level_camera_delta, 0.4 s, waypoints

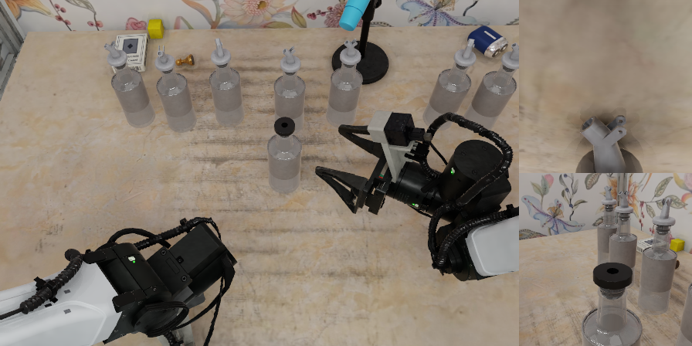R 83 558 376, -87 0 49, 49 -1 87, 74. L -168 672 220, -17 90 39, -91 1 -41, 48. Camera 705, -4 85 52, 100 4 0

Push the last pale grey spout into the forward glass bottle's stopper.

R500500500500500500501 L499512499499499500499
